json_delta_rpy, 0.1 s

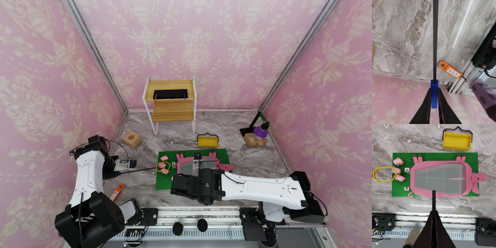R 125 15 192, 46 2 -89, 4 -100 0, 6. L 170 420 136, 0 8 -100, -98 -20 -2, 14. Camera -51 64 797, 63 0 -77, 0 -100 0

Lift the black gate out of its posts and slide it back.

{"right": {"grip": 0.00}, "left": {"position": {"x": 3.8, "y": -8.6, "z": -1.6}, "rotation": {"roll": -3.3, "pitch": -1.6, "yaw": 1.3}, "grip": 0.00}}
